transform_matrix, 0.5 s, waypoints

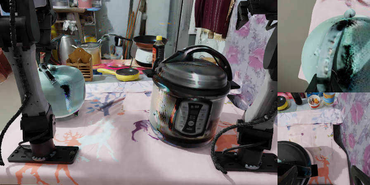R 207 -339 373, 66 0 -75, 0 -100 0, 93. L 262 405 219, 7 22 -97, 34 -92 -19, 22. Camera -467 -2 437, 91 4 -41, 4 -100 1
right matrix: 0.748 0.005 0.664 0.207 0.006 -1.000 0.000 -0.339 0.664 0.004 -0.748 0.373; gripper: 0.093
left matrix: 0.939 0.338 0.070 0.262 0.315 -0.923 0.221 0.405 0.139 -0.186 -0.973 0.219; gripper: 0.022

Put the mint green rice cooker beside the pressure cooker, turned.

right matrix: 0.748 0.005 0.664 0.208 0.007 -1.000 0.000 -0.339 0.664 0.004 -0.748 0.373
left matrix: 0.921 0.359 0.153 0.273 0.317 -0.917 0.243 0.408 0.228 -0.175 -0.958 0.240; gripper: 0.000
